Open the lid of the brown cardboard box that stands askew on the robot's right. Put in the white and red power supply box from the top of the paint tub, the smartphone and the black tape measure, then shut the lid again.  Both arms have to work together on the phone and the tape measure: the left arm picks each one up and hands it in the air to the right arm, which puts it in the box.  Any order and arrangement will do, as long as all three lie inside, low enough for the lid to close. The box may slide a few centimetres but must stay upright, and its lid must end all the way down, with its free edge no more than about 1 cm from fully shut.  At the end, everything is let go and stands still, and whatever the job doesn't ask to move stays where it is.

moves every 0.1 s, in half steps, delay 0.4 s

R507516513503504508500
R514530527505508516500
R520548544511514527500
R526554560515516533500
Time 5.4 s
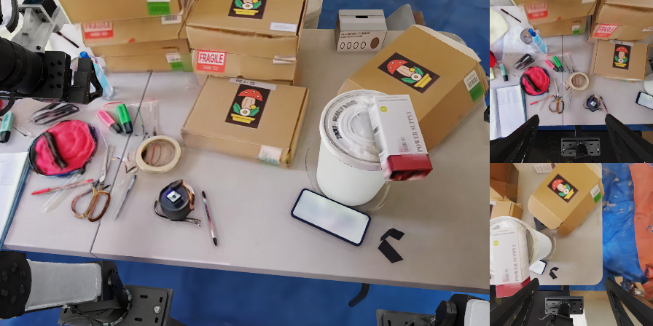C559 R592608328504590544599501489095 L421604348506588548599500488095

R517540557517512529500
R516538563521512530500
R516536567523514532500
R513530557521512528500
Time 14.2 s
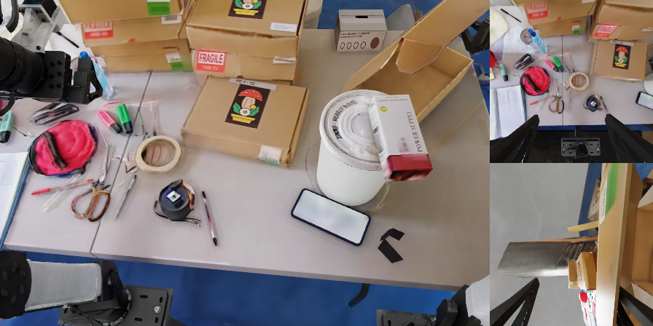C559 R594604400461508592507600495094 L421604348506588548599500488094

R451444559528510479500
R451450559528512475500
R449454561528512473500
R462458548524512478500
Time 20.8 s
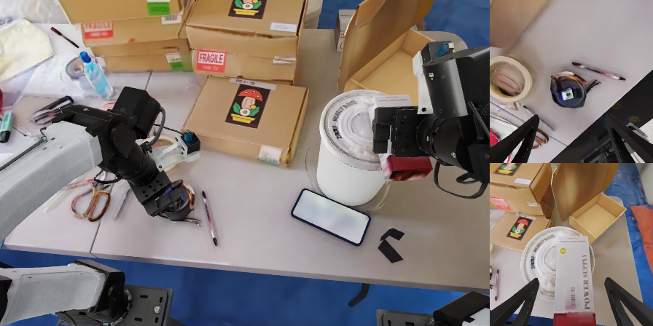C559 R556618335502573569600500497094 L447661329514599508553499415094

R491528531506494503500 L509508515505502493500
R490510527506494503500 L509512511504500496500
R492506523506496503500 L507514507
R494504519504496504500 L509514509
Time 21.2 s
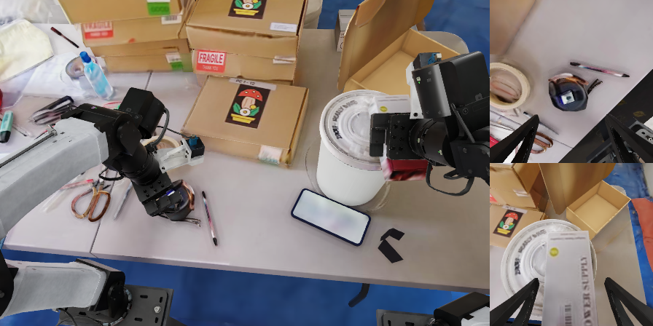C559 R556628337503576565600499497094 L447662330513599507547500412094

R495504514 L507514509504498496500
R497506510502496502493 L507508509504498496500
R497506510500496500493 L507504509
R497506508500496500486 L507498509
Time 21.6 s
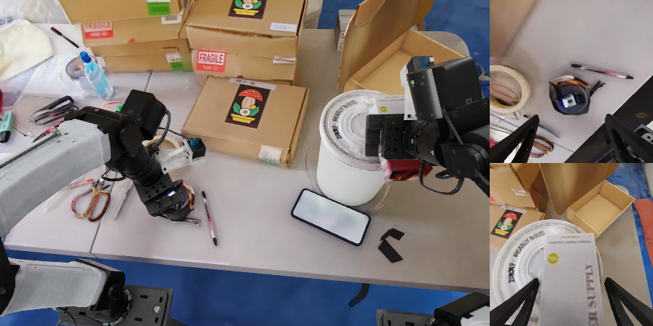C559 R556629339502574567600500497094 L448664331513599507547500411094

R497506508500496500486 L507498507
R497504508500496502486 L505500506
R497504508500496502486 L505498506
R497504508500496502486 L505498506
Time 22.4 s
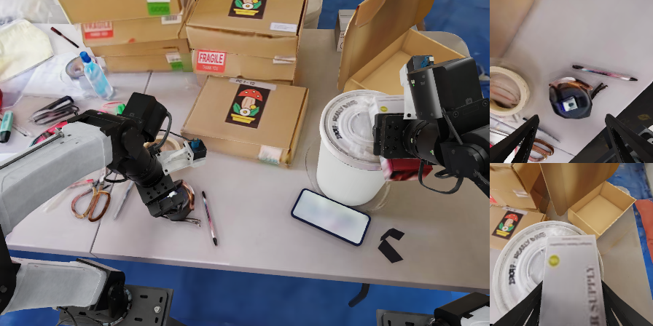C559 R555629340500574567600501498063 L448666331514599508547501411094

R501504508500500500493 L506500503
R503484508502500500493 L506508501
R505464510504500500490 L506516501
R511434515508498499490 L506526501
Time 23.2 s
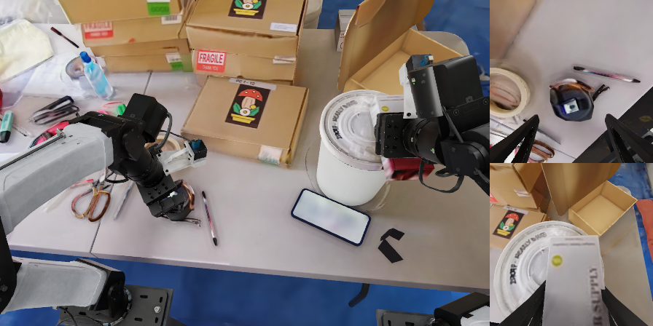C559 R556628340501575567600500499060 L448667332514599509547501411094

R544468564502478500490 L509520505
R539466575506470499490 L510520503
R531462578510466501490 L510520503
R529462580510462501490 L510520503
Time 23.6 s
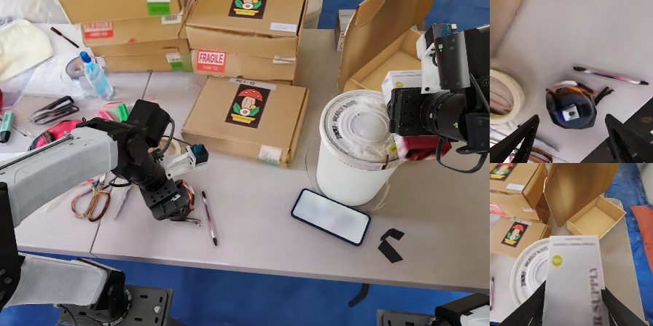C559 R560617344501572569600501498060 L448671332514599508547501412094

R514462565512468501490 L508514503
R514466569514466501490 L508514503
R516470571514464501490 L508512503
R526472584514462503490 L508516501
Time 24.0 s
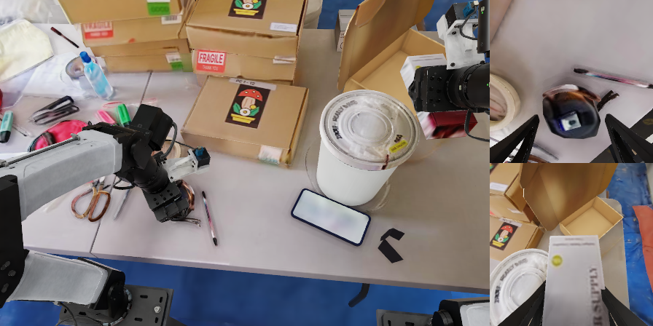C559 R570618354497575566600500504060 L448675332514599508547501412094

R520474568512468503490 L508512499
R510488563512466503490 L508510499
R502496564512460503490 L508508501
R505506578512458503490 L506510499
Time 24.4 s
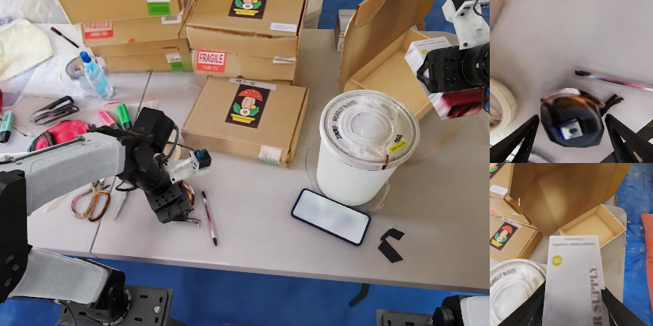C559 R576617364489575565599500516060 L449677332514599509547501412094

R502502564512464503490 L506510499
R499514558512464503490 L506508499
R489516557514462503490 L506506499
R486522568516458505490 L506504499
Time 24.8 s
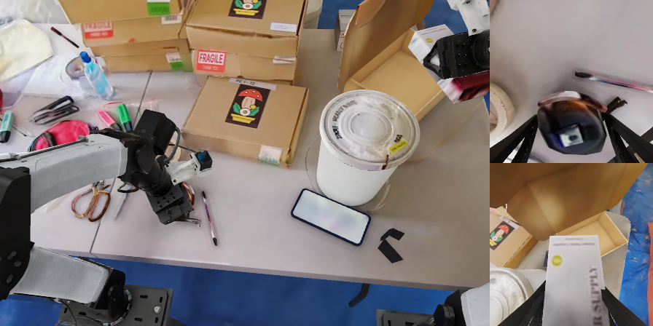C559 R581620374481575564596501528060 L449678332514599509547501412094

R489516557514466505490 L506504497
R489520557516466505490 L506504497
R487518559518466504490 L506504497
R486524570521462506490 L506502495
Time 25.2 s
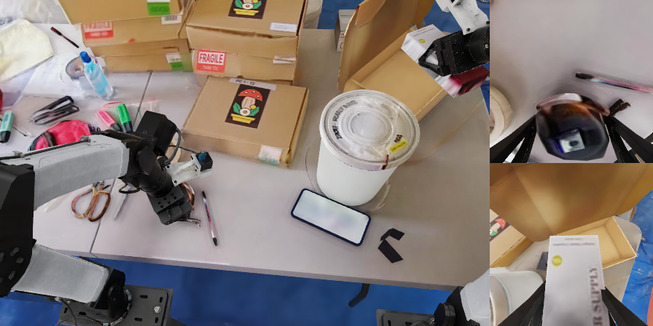C559 R583629384470575559590502543060 L449679333514599509547502412094

R487516555519470506490 L506502495
R488518549517474507490 L506502495
R490512545515478507490 L504502498
R491506551517480507490 L504502498
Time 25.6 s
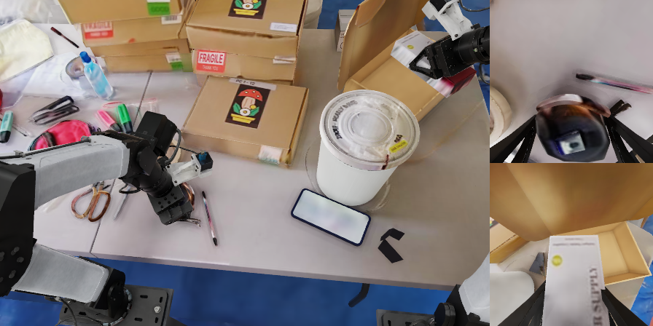C559 R583638391462575555584502554060 L449680333514598509547502412094

R492510545515484507490 L504500498
R491506531513486507490 L504500498
R491500529513488507490 L504502498
R491490529515490507490 L504500498
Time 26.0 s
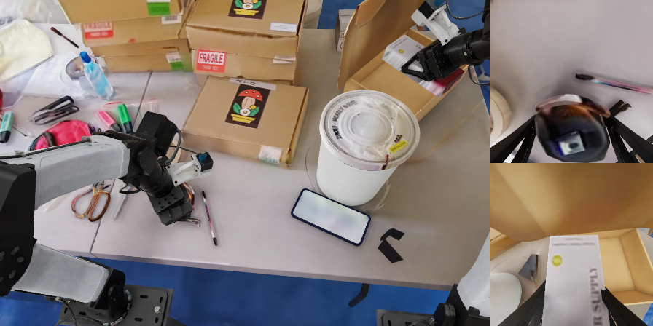C559 R583645398458574553579501561060 L449680333514598509547502412094

R491488531515490507490 L504500498
R491490529513492507490 L504502498
R491492529513492507490 L504500498
R490494525511492507490 L504500498
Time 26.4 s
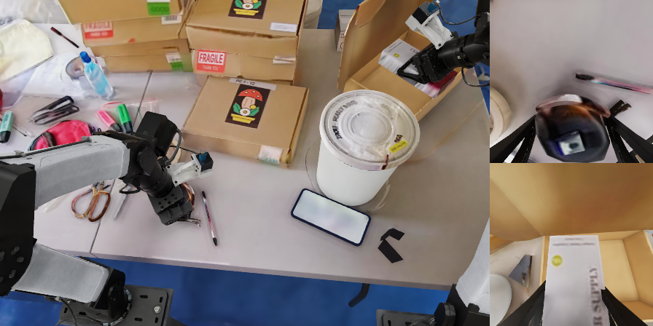C559 R583650400457574551578502563060 L449680333514598509547502412094

R490492525511492507490 L504500498
R490486523513492507490 L504502498498500498493
R490482519513492507490 L504500498498500498493
R489480517511492507490 L504500498498500498486
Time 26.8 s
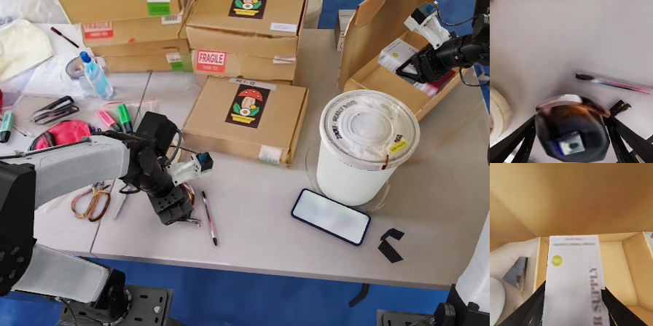C559 R583652402457574552577501563060 L449680333514598509547502412094

R489480515511492509490 L504500498498500498486
R489480513511492509490 L504500500500500498486
R489482511509492509490 L502500500500500498486
R487482511509492507490 L502500500500500498493
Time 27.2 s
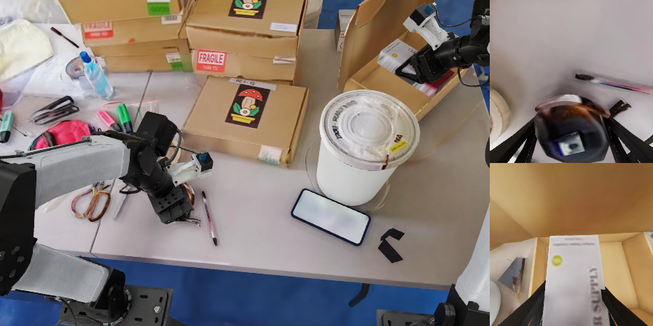C559 R584653403457573552577500563060 L449680332515598509547501412083

R487482511509492507490 L502500500500500498493
R487484511509492507490 L502500500500500498493
R489482511509492507490
R489482511509492507490
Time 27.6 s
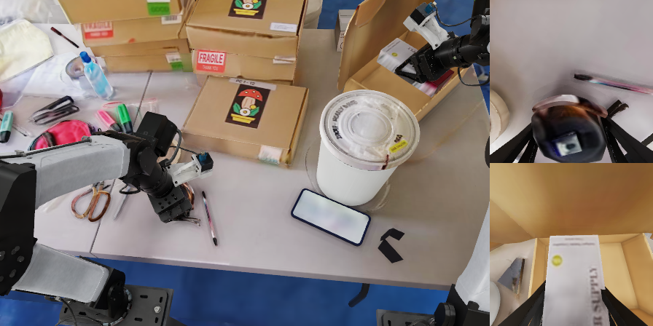C559 R583653403456573552577500564060 L449680332515598509547501412081

R489484511509492507490
R489484511509492507490
R489484511509494507490
R489484511509494509490
R489484511509494509490
R489484511509494509490
R489484511509492507490
R489484511509492507490
R489486509507494507490
R491486509507494507490
R491486509507494505490
R493486509507494505490
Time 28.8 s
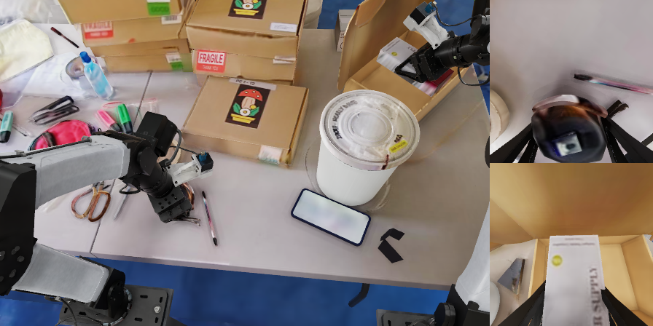C559 R583652404456572553577500564060 L449680332515598509547501412081

R491488511507494505490
R493488509507496505490
R493488509507496505490
R493488509507496505490
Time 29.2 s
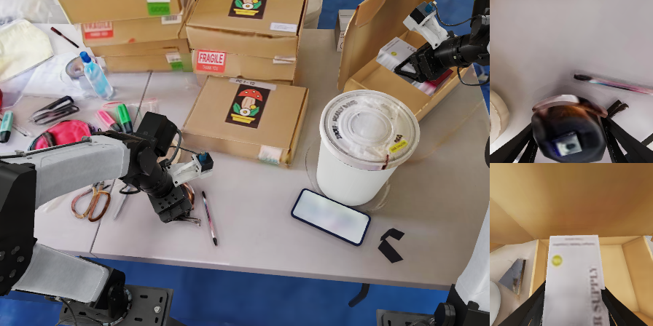C559 R583652404455572553576500565060 L449680332515598509547501412081

R493488507507496505490
R493490507505496506490
R493490507505496506490
R493490507505496506490
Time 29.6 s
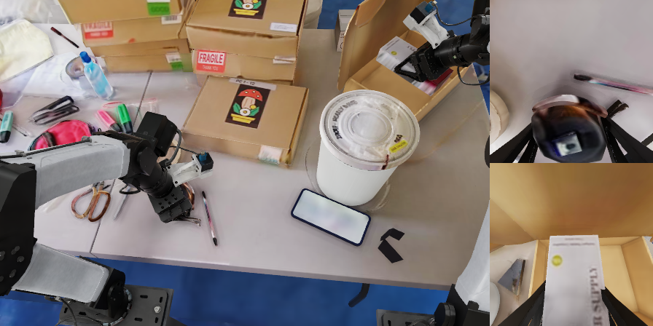C559 R583652404455572553576500565060 L450680332515598509547501412081

R492490505505496506490
R492490505505496506490
R492490505505496506490
R493490507505496506490
R492490505505496506490
R493490507505496506490
R495490507504496504490
R495492507504496504490
R495492507504496504490
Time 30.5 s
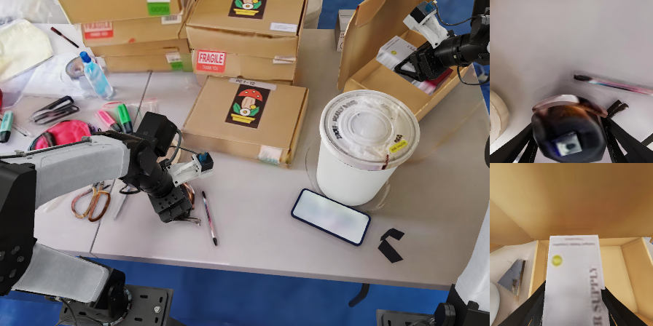C559 R583652404455571553576500565060 L450680332516598509547500412081

R495492507504496504490
R495492507504496504490
R489504507 L500486498
R483516508502496502486 L500474500
R479528508500496500493 L500452498
R478542504496498500493 L496434504
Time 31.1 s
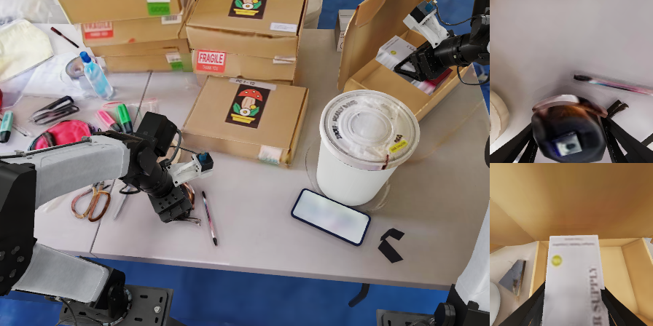C559 R583652404454571553576500565058 L450680332516598509547500412081

R478566502494498499493 L493416513507498505490
R484582499494498497490 L494410521509498505490
R494596501494500497490 L493410515507498505490
R500602502493502495490 L491412509505498506490
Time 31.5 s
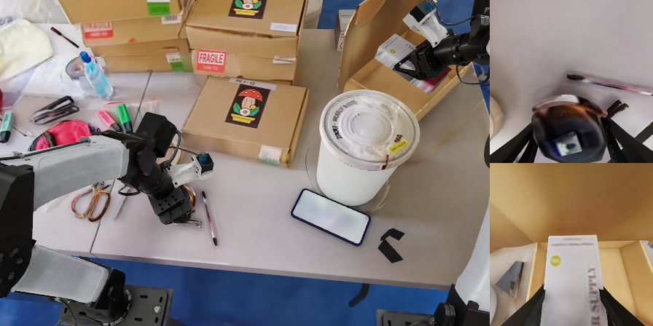C559 R582652405454570555576499565057 L450678330518598505546496411081

R502574504495502494490 L488434505505498506490
R502566504497502494490 L499428506506498497490
R500564504499500494490 L509420509507500489490
R498560502 L520410518510500479490
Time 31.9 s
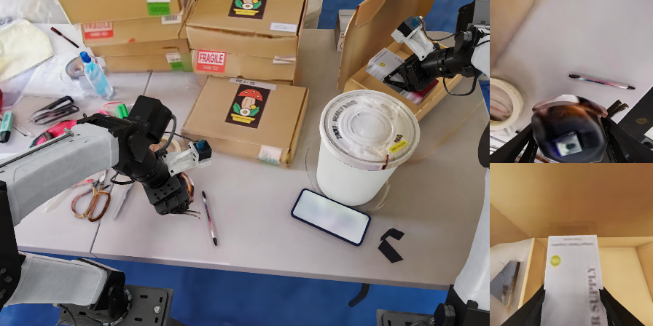C559 R579665405453572551575502567057 L452666332520598507546497411081

R498560500 L526406524515500470490
R496546498 L530412521515500468490
R496532500 L534414517513502467490
R496520500 L538412519515502467490
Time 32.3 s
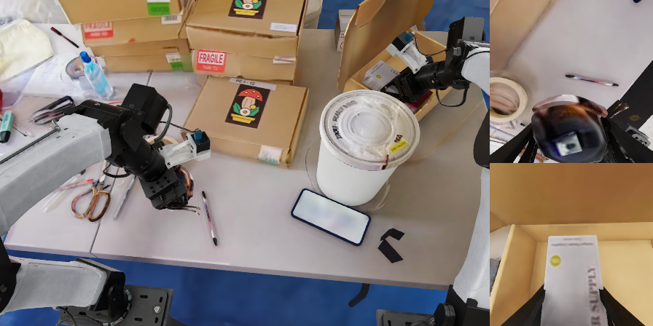C559 R580672405454573551575501566057 L453660331524597506546494411081

R496518498 L538410523517502464490
R495520494498500496528 L538408523519502462490
R495520492498500496528 L538406525519502462490
R497518492496500496518 L541404526519500462490
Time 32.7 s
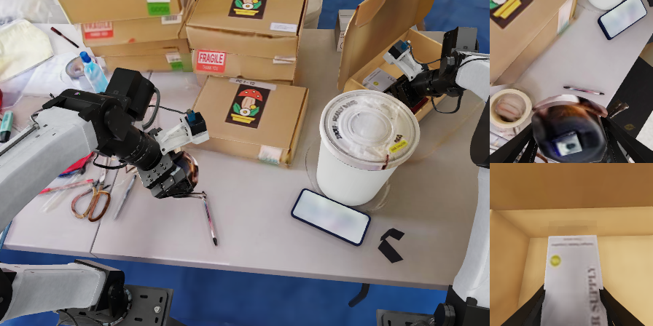C559 R580678406454573551575501566057 L458650333540591508545488411081

R499518490 L543400528520500460490
R499488484494500499500 L543398528520500458490
R498458480494500499500 L543396528520498458490
R498430474494502499500 L539400529521498462490
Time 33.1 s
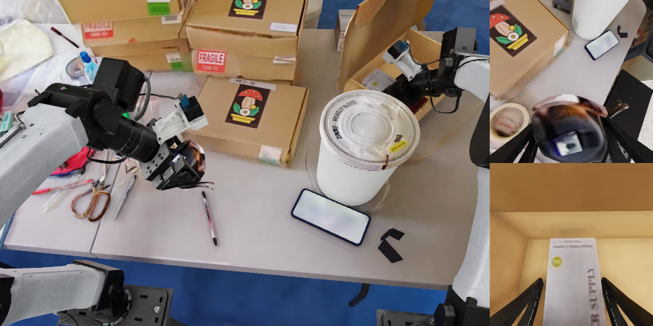C559 R580678406455572552575500566083 L464642334556582509541482411081

R497400472 L537404527521498464490
R498374474 L533406527521498466490
R495368468498506504511 L532406525521498468490
R490374461497510510511 L530408525523500468490
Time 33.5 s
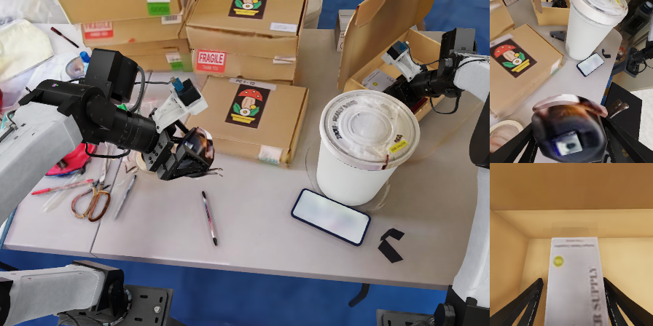C559 R579678405454573551575501566083 L470634335570571511537477410081

R488386451491514515507 L530408523523500468490
R483394443490518523500 L530408523523500468490
R478406436484520528500 L530410519521500468490
R476412432483522532500 L530412517521498468490
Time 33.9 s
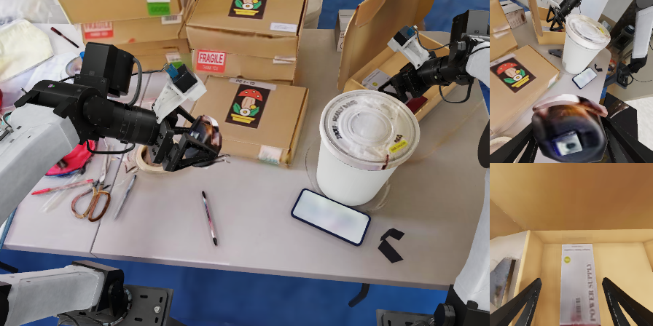C559 R579664403454573552575500566090 L474627337579559513534473410081

R476412434485524533500 L532416515519500468490
R476410434485524533500 L531418513519500470490
R476408436485524533500 L532416515519500470490
R476406438487524533500 L532416515521500468490
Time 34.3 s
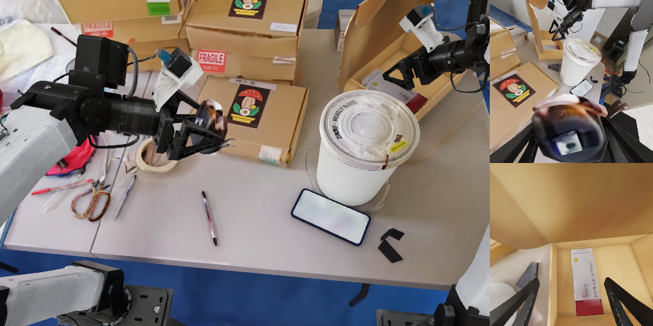C559 R577648398453569555579507560093 L478620339587547515531472409081

R476412434485524533500 L531414513521498468490
R474418434485522533500 L529414513523498468490
R470420434483522536500 L531410513525498466490
R466424431481522538500 L532410515525498466490
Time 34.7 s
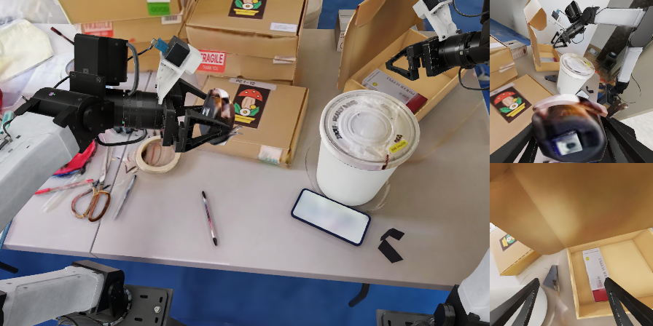C559 R573635391449564557583520551093 L482614340592536515527469409081

R468432435481520536500 L530412515525496468490
R460436433481520536500 L532410515527494465490
R452438432481518538500 L534414517527494463490
R452448436481516534500 L530420519525492466490
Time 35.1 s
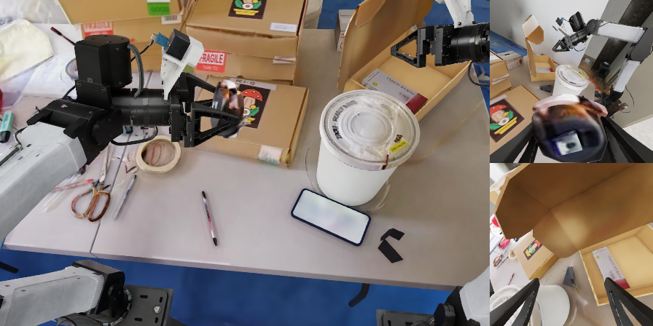C559 R570622384446559561584534541093 L487610340596524514522466408081

R448446438483516536500 L532422525525490464490
R446450439481516538500 L532420525525488462490
R449460444483514534500 L528422526525486464490
R445458447485512535500 L526420526525484462490
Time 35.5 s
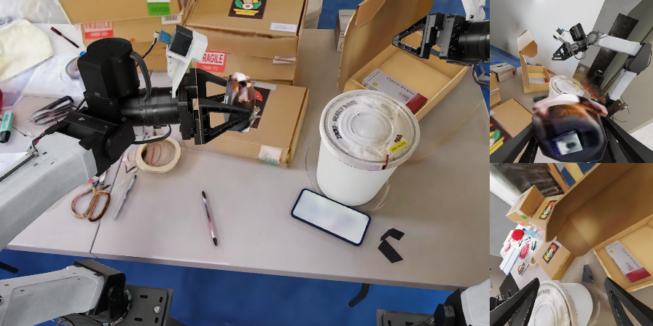C559 R565612375443554562581550531093 L492606340599511512515466407081

R441458447485514537500 L527418528524482458490
R447464451487512533500 L522420526524482460490
R443462451487512535500 L518424526522480460490
R442464453487512537500 L512420525521480462490
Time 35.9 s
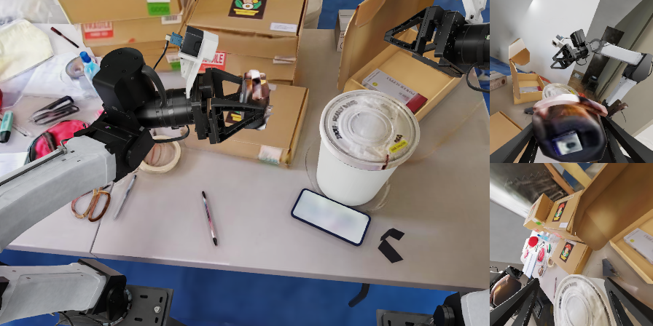C559 R556606367439549562573565521093 L498604340600500509508466406081

R444472457487510533500 L508422523521478464490
R442470457487512535500 L500428522517480470490
R442468457487514535500 L492432523516478474490
R450474462489514531500 L490436523514480479490
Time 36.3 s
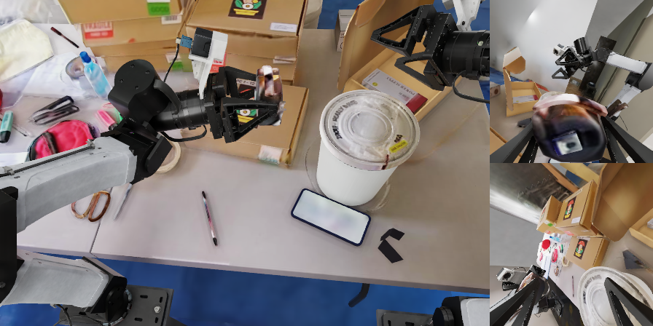C559 R547602360434543561562577513093 L503603341599489508504467406081

R450468462489516533500 L490442525512480481490
R451468464487518535500 L492446525512480481490
R455474468489518533500 L492446525512480481490
R457470470489518533500 L492448525510480481490
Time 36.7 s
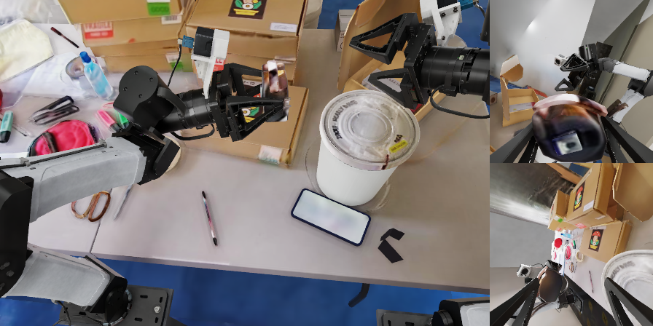C559 R535599351427536558548587506093 L505601341598483507502470405081

R466470477491520531500 L492448525511480483490
R468472481493520529500 L490448525511480483490
R477474486494518525500 L492448525511480483490
R491478495498518518500 L492448523511480483490
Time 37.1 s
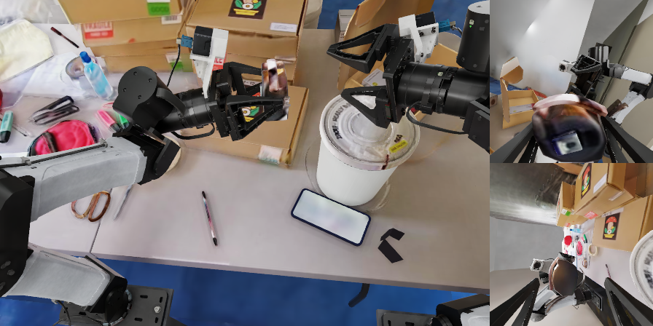C559 R525597344423529557534594497093 L505600341598482507502471404081

R498480498497516514500 L492448525511480483490
R498482496499514514500 L492448525511480483490
R497484492499512512500 L492450525511480483490
R497486492501512512500 L490448525511480483490
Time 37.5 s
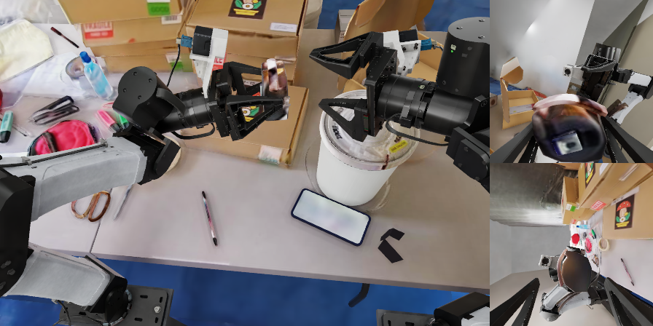C559 R517595339422524558522597491093 L505600341598482507502471404081

R497484492501512510500 L492448525511480483490
R497484494501512510500 L492448525511480483490
R497484494501512510500 L492448525511480483490
R504488498503512508500 L492448525511480483490
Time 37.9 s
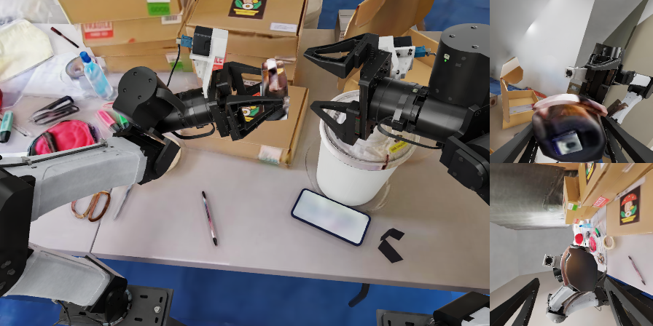C559 R514594338422521559517598487093 L505600341598482507502471404081

R510490499503510506500 L492450525511480483490
R512490503505510506500 L492452523509482485490
R512490503504510504500 L494458519507484487490
R512490501504508504500 L494462519505486488490
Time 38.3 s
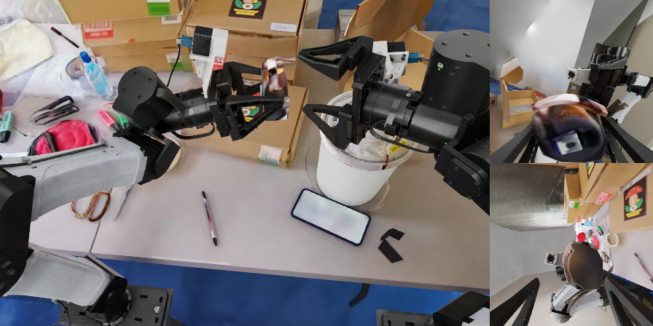C559 R511593336422519559513598485093 L505600341598481508502471404081

R512490501504508502500 L493462517505486489490
R512488501504508502500 L493464517507486489490
R512488501504508502500 L493464517505486489490
R512490501504508502500 L495464516505488489490
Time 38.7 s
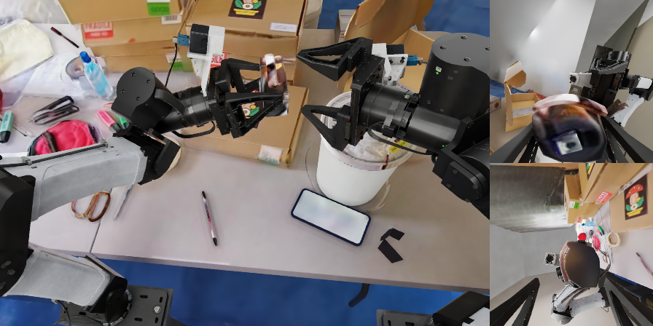C559 R512593336422519560512598485093 L505598342597479510504472404081

R512490501504508502500 L495464514505488489490
R512488501504508502500 L495466514507488489490
R512488501504508502500 L495464514507488489490
R512488499504508502500 L493466515505488489490
R512490499504508502500 L495466516505488491490
R512490499504508502500 L495468516505488491490
R510490499504508502500 L495468516505488491490
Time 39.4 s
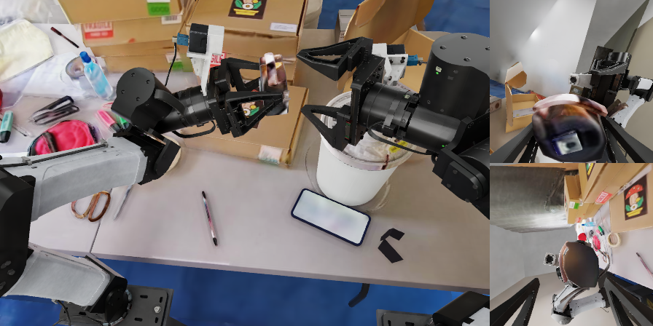C559 R512593336422519560512598485093 L505598342597479510504473404081

R510490499504506502500 L495468516505488491490
R510490499504506502500 L495468516505488491490
R512490499504506502500 L495468516505488491490
R512490501504508502500 L495468516505488491490
R512490501504508502500 L495468516505488491490
R512490501504508502500 L495468514505488491490
R512490501504508502500 L495472511505492491490
R512490501504508502500 L496480504503494494490
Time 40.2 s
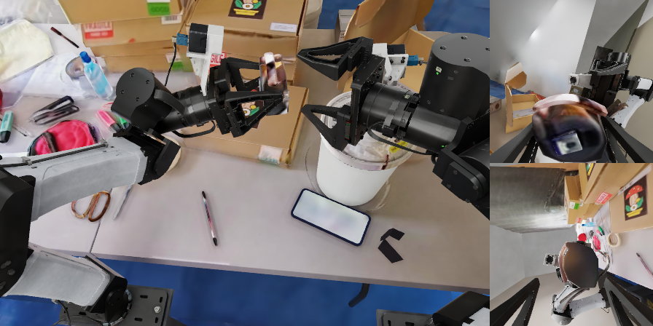C559 R512593336423519560512598485093 L505598342597478511505473404081

R512490501504506502500 L498484500
R510490499504506502500 L498486500
R512490499504506502500 L498488498
R512490501504508502500 L498488498
